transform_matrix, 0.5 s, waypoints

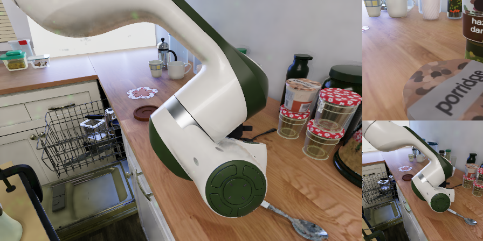R 504 -299 35, 66 55 -50, 64 -77 0, 82. Camera 129 -542 384, 62 59 -51, 68 -73 -2
matrix: 0.384 0.641 0.665 0.504 0.326 -0.767 0.552 -0.299 0.864 0.005 -0.503 0.035; gripper: 0.082

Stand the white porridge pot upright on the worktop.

matrix: 0.380 0.648 0.660 0.470 0.327 -0.762 0.559 -0.327 0.865 0.003 -0.501 0.038; gripper: 0.083
